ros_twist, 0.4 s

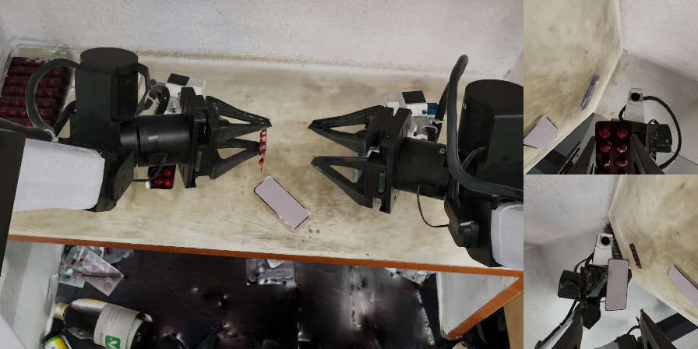R 319 -36 113, 30 92 -26, -35 -14 -93, 50. L 342 41 84, 30 -91 -29, 42 -15 89, 30. Camera 1 3 700, 43 4 -90, 8 -100 -1

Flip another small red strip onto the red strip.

right_twist: {linear: {x: 0.002, y: -0.047, z: -0.001}, angular: {x: -0.70, y: -0.09, z: 0.08}}
right_gripper: {position: 0.050}
left_twist: {linear: {x: -0.001, y: 0.072, z: -0.019}, angular: {x: 0.73, y: -0.19, z: -0.12}}
left_gripper: {position: 0.000}
